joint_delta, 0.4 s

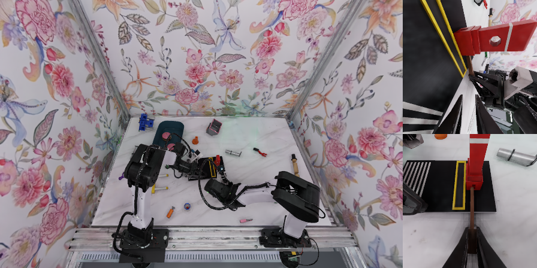R joints 63 103 44 -4 36 48, 247 -34 20, 69 6 -72, 10 -100 2, 14. L joints -18 118 59 -19 66 -8, 282 49 44, -20 -89 -40, -18 -37 91, 22. Camera -124 71 882, 63 -1 -77, 0 -100 1

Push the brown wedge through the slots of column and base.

R488503507510508496495 L500500500500500500501
